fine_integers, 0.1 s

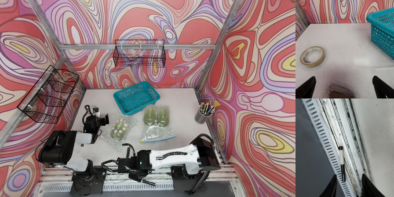R -6 8 124, 1 19 -98, 95 -31 -5, 38. L 380 303 87, 91 7 -40, 6 -100 -4, 90. Camera -124 -55 897, 64 -1 -77, -2 -100 0
-635,786,12367,-24236,-17483,-1835,3775,37962,30269,8747,-25793,-472,-16763,9040

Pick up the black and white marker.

-4475,-268,9555,-24458,-19243,-756,3674,37963,30269,8750,-25793,-472,-16764,9040
